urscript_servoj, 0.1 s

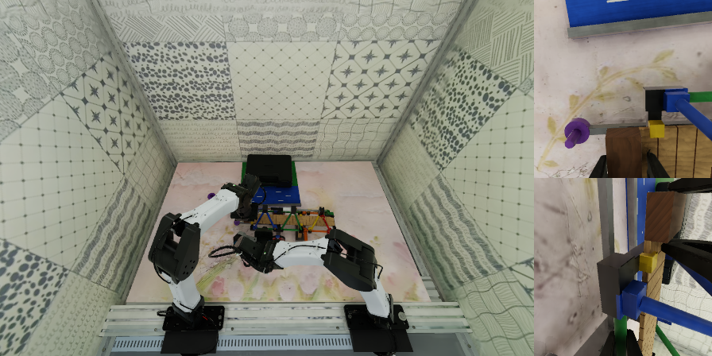R joints 69 120 76 -17 56 -34, 293 67 77, 86 -5 -51, 51 -3 86, 8. L joints -28 102 77 -51 -5 -24, 343 140 96, 23 -4 -97, -7 -100 2, 29. Camera -99 53 877, 64 0 -77, -1 -100 -1
servoj([1.2072, 2.1000, 1.3339, -0.2899, 0.9787, -0.5899]) # right
rq_move(233) # right
servoj([-0.4935, 1.7872, 1.3475, -0.8944, -0.0830, -0.4133]) # left
rq_move(174) # left

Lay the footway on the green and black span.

rq_move(255) # right
servoj([-0.5109, 1.7994, 1.3575, -0.8903, -0.1056, -0.4407]) # left
rq_move(176) # left
